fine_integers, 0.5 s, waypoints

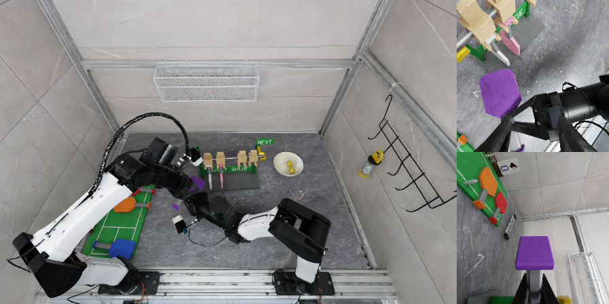R 252 121 173, 53 84 -10, 18 0 98, 12. L 245 84 266, 28 -48 -83, -72 -67 15, 49. Camera -128 -44 890, 64 0 -77, 0 -100 0
25199,12136,17317,7597,20097,18970,1168,24501,8371,26600,25057,-10244,6537,4944

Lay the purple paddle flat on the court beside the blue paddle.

24285,14016,17517,4626,20866,18617,0,18048,17469,22358,28771,-4349,6020,5034
